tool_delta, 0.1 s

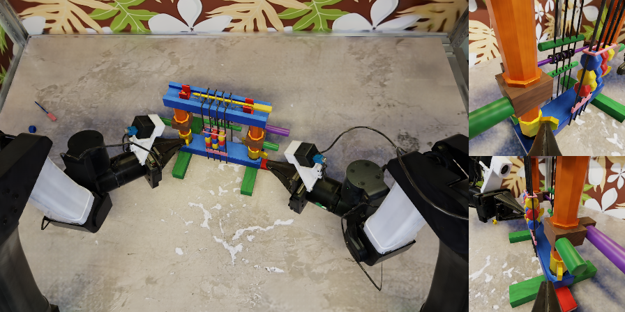R 67 647 325, -81 17 56, 57 -1 83, 0. L -119 648 378, 80 20 56, 57 -1 -82, 0. Camera 720, -1 88 48, 100 1 0

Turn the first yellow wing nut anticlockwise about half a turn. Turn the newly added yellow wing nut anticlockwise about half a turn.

R502501509500500500500
